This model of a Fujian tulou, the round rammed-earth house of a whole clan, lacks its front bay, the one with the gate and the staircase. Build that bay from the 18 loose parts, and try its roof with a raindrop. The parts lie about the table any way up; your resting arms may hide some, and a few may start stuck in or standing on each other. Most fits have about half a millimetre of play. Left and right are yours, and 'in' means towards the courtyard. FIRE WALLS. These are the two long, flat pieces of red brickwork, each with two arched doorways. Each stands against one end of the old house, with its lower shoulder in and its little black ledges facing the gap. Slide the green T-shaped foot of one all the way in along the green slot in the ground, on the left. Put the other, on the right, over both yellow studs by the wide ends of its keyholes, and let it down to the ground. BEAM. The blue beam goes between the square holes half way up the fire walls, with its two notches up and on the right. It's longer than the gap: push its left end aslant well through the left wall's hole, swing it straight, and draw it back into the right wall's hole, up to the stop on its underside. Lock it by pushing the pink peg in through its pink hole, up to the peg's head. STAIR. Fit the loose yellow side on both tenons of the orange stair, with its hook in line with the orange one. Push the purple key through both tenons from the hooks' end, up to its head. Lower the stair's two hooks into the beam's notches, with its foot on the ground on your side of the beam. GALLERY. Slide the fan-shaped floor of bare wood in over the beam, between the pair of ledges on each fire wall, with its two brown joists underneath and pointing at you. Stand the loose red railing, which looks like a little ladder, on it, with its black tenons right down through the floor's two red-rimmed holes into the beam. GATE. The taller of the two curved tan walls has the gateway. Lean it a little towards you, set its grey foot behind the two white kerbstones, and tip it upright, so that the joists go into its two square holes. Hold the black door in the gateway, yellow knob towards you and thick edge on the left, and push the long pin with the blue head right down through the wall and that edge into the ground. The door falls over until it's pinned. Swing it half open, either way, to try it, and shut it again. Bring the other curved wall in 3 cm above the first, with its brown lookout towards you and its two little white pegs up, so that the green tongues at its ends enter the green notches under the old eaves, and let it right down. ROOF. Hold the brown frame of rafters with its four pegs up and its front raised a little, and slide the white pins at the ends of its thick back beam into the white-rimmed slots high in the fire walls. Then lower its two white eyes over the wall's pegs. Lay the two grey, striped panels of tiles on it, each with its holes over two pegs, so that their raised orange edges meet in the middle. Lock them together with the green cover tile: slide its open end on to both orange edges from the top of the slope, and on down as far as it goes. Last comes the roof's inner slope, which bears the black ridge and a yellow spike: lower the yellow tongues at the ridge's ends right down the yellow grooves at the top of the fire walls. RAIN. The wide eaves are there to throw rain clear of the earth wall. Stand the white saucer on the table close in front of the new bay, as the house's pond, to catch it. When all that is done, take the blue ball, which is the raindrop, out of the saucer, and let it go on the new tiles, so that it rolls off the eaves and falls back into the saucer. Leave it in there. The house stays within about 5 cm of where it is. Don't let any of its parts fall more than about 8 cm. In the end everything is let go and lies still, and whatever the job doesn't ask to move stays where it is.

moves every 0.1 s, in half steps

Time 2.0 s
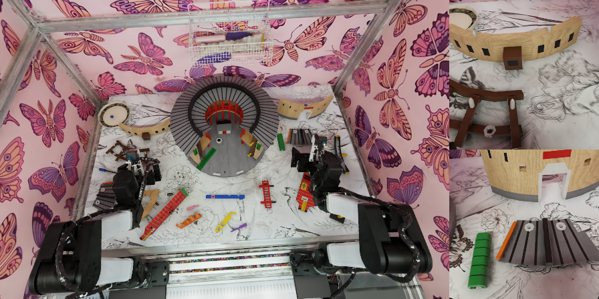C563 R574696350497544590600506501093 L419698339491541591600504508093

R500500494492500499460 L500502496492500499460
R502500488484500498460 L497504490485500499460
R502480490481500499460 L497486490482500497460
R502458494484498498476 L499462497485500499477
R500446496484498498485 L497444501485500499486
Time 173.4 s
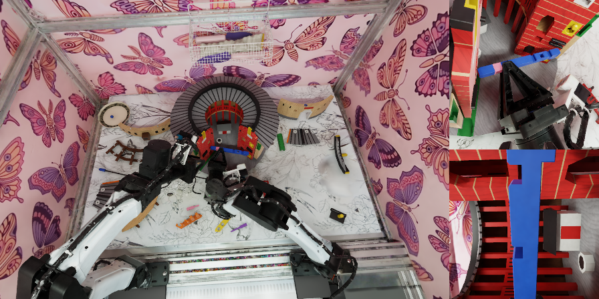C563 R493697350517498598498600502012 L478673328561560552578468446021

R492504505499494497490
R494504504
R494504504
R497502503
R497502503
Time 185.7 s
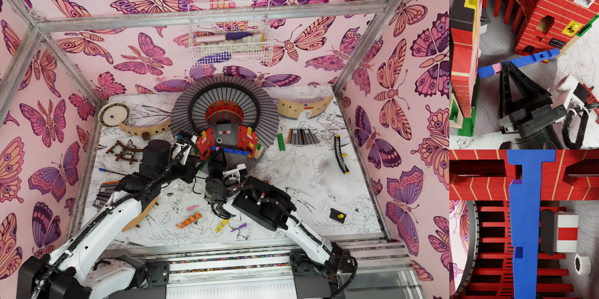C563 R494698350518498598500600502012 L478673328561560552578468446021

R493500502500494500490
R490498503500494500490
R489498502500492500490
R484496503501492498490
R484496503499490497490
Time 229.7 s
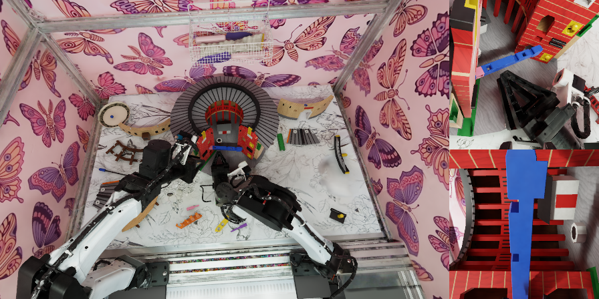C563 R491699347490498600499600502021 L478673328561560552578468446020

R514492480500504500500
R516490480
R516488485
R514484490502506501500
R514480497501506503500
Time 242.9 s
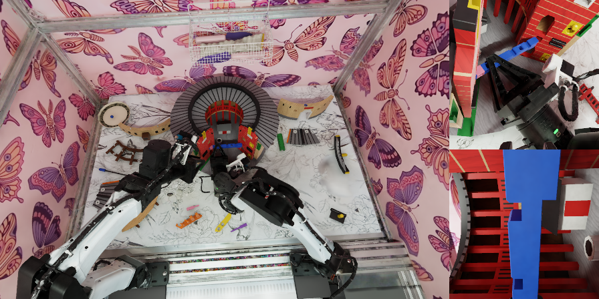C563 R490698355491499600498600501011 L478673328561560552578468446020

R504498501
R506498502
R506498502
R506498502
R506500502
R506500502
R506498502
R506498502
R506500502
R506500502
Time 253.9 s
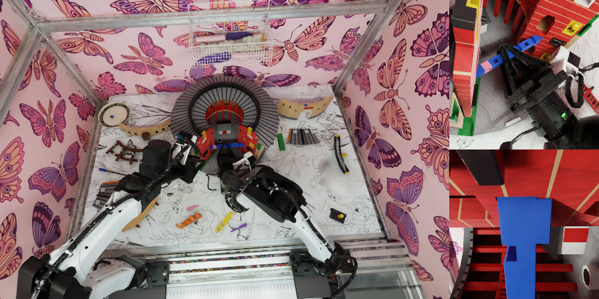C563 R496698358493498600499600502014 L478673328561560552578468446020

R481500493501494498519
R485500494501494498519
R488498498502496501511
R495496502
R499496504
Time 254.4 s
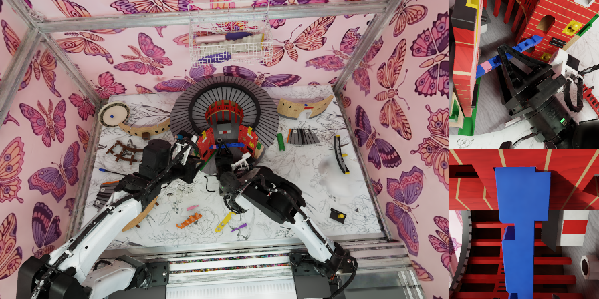C563 R494698357492498600499600502032 L478673328561560552578468446020

hold
R501498492
R502498484
R505500476
R506502468
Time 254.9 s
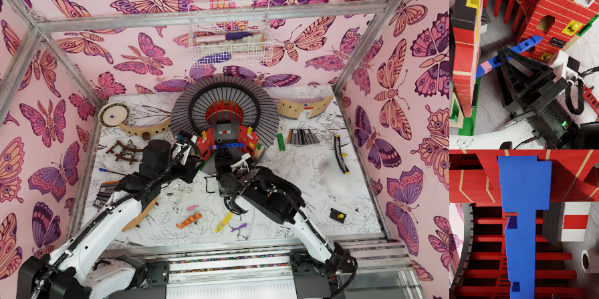C563 R494698355490498599499600502032 L478673328561560552578468446020

R507500475
R510496478
R511492481
R512494479
R510492478
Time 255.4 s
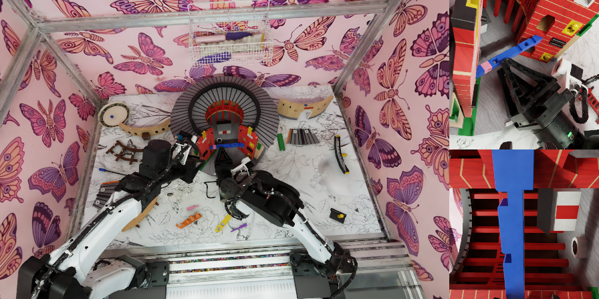C563 R493699351488498599500600502032 L478673328561560552578468446020

R510490478
R514490480
R514488486
R512486492
R510482495
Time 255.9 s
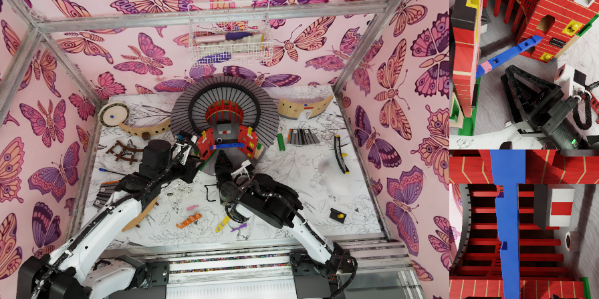C563 R493700348488499599500600501032 L478673328561560552578468446020

R510482497
R510482497
R510482497
R508484496
R505484498
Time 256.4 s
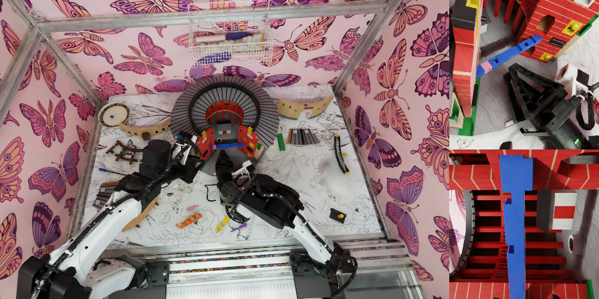C563 R495699348490498599499600502032 L478673328561560552578468446020

R503490499
hold
hold
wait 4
L494508487511512500500
L490516475521526501500
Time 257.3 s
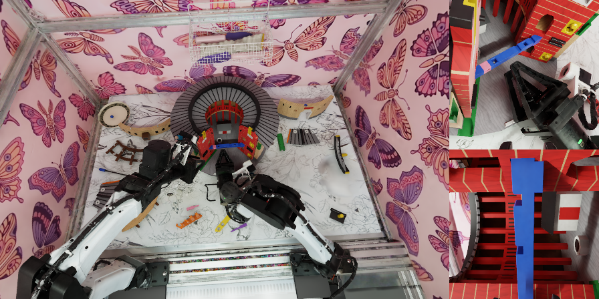C563 R495698348491497600499600503032 L477674327562559551577468444020

L481534454526536504500
L475538446531540503500
L482528451529538502500
L482528451529538502516
L480530452530538500516
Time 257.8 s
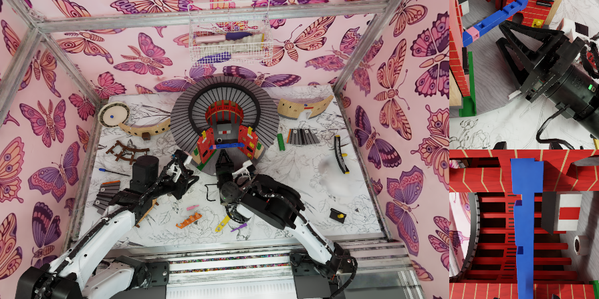C563 R495698348491497600499600502032 L471684318569556546566477428032

L477536449527536502509
L476542444527536502500
L477540442527536502500
L482532451523532500500
L482532452523532502500
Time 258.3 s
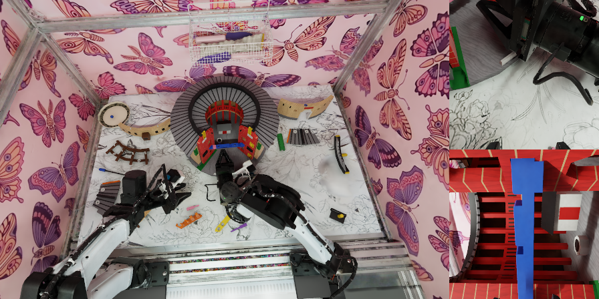C563 R495698348491497600499600503032 L464694309574554540554487417036

L481536448523532502500
L474548443516530502500
L478554440511528500500
L490538453507524498500
L493530455505522498500
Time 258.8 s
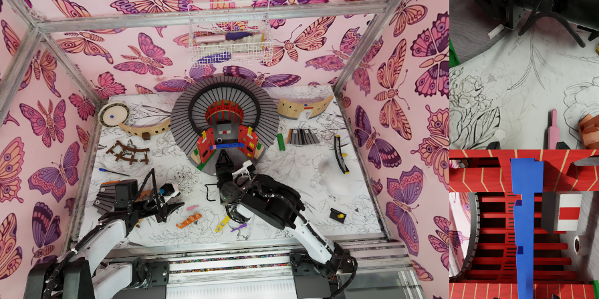C563 R495698348491497600499600502032 L458702302577553536544496411036

L495526457505520498500
L494526459501516496500
L497526456498514495500
L500520460498514493500
L499518463498512493500
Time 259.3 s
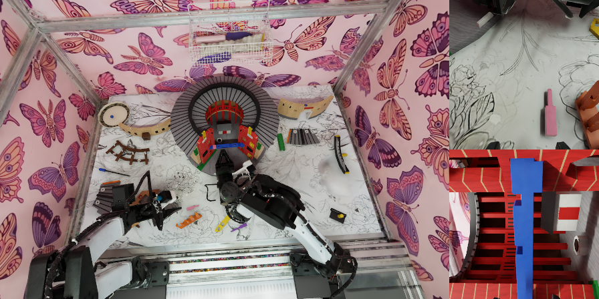C563 R495698348491498600499600502032 L455706299578552534539502408036

L503516465496512492500
L503514465496512492500
L503512465496510492500
L502512467496510492500
L505508470495508492500
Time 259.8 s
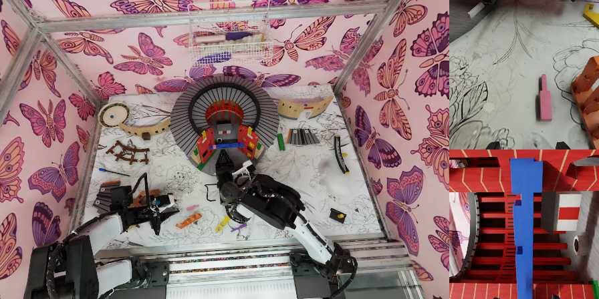C563 R495698348491498600499600502032 L453709297579553532535504406036

L509506471493508491500
L511500476493506491500
L510498478493504491500
L510496480493502491500
L510496480491502490500
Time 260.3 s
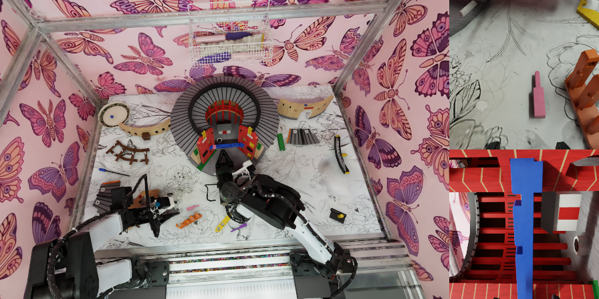C563 R495698348491498600499600502032 L453710296580552530533504406036

L509498482493502491500
L506498485494500493500
L504500491
L502502494
hold
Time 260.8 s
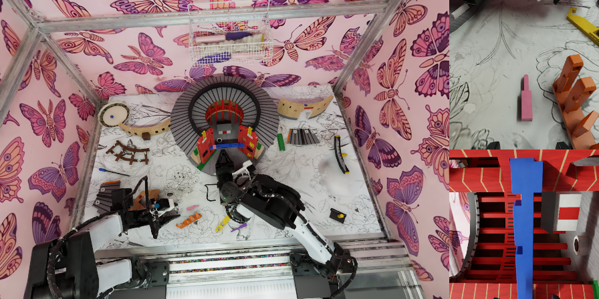C563 R495698348491498600499600502032 L454709294582550528533500405036

hold
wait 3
L502502507
L507502511504498501500
L510504512
L512506509
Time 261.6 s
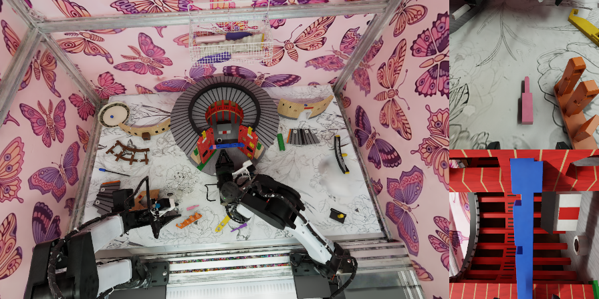C563 R495698348491498600499600502032 L455710294582550529533500406036

L510506512
L510508514
L511510515503498503500
L511512517
L513514518
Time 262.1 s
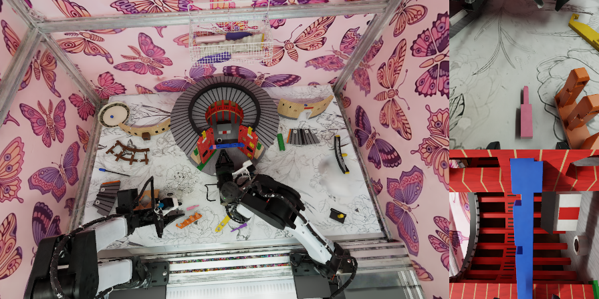C563 R495698348491498600499600502032 L458710295583548529533499406036

L513514518502496505500
L511514515502496505500
L511514517504496506500
L508512518504496506500
L508512518504498506500
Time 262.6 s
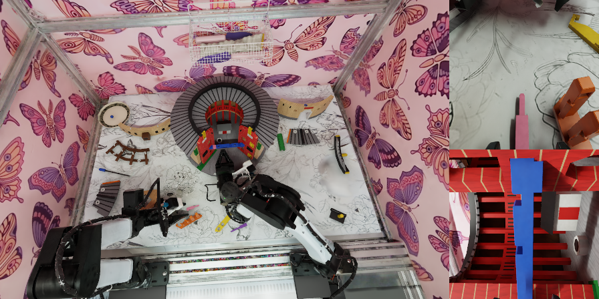C563 R495698348491498600499600502033 L461713295583548528533498406036

L506512517504498506500
L508512518504498506500
L509512516504498506500
L510512514504498506500
L506512513504496506500
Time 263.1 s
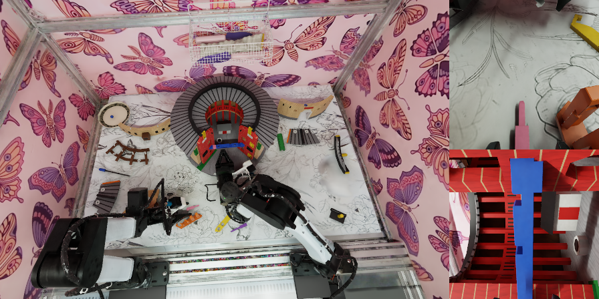C563 R495698348491498600499600502033 L464714296583548527532498405036

L506510513504496506500
L503508514504496506500
L503508514504498506500
L500508511504498506500
L501508509504498506500
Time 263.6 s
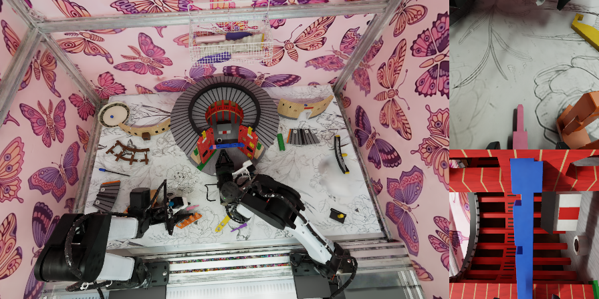C563 R495698348491498600499600502033 L465715296583548527532497405036

L500506511504498506500
L498506510504498506500
L498506510504498508500
L498506510504498508500
L499504508502498505500
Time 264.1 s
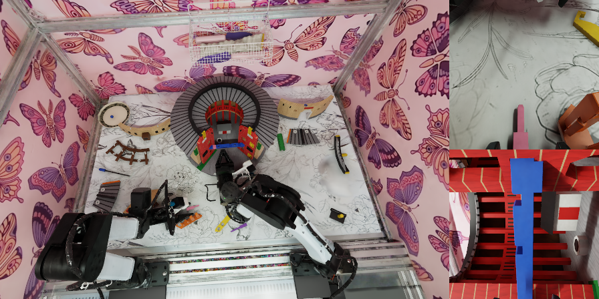C563 R495698348491498600499600502033 L465716296582550528533498405036

L497502507
L498500506502498501464
L499500504502500501464
L499500502502500501485
L499500502500500500492
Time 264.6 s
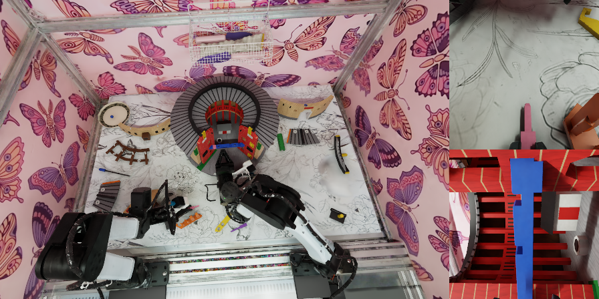C563 R495698348491498600499600502033 L465716297581550529533500406009

L499498502500500500492
L500498500500500500492
L500494500
L501490498498500499492
L501486498
L501480498
L500472500
L499466502
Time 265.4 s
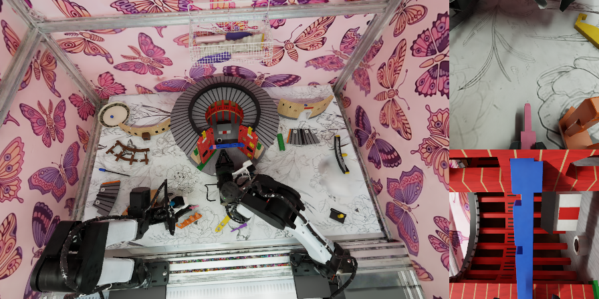C563 R495698348491498600499600502033 L465713297581550529533500406009

L499460502
L499458502
L501460498
L501464498496500500492
L500478496
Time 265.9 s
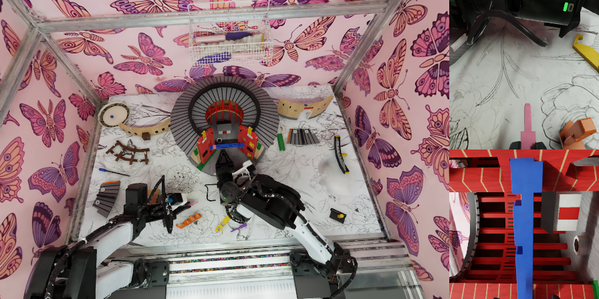C563 R495698348491498600499600502033 L465705298582550530533502406009

L500488496
L500496496
L500494500
L501492503
L500492504
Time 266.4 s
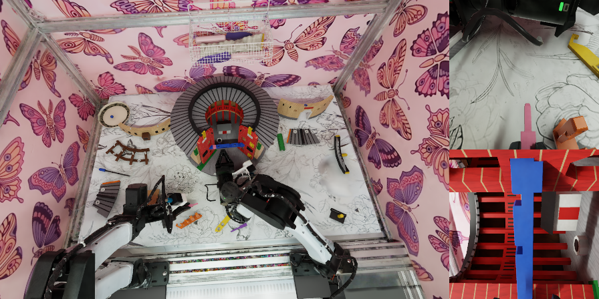C563 R495698348491498600499600502033 L465705297581551528533499406009

L500492504
L500494504
L501496503
hold
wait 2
R503486486500492487500 L500496517502490501492
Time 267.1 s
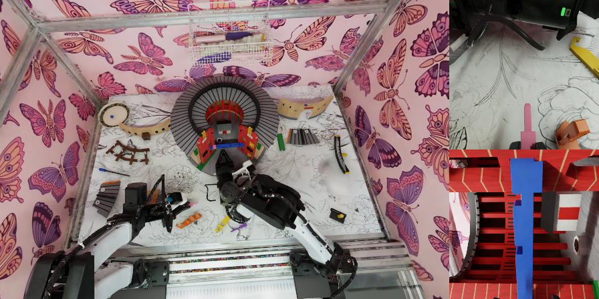C563 R495698348491498600499600502033 L465705298581551529534499406009

R506470472503484475500 L500492534502478501492
R515448454504476467500 L503488548503466499492
R513422447508470467500 L504488553503460497492
R505430457510474474500 L502496539501464498492
R508444456509470469500 L502496546501458496492
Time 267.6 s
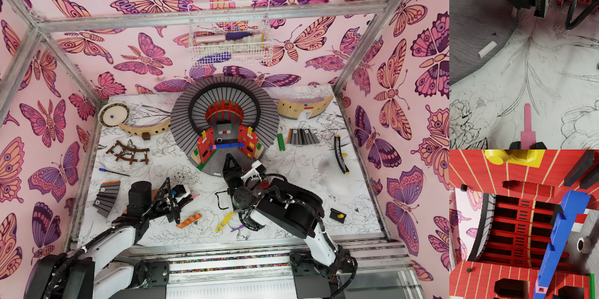C563 R501690340480500598518598504033 L467703304576551541548500412009

R516458451510468463500 L504492551501452496492
R523466449510464457500 L509492555501446496492
R518462458514460458500 L508494559501444498492
R511476472516458457500 L504498557501444498492
R506492479516458457500 L498500557501444498492
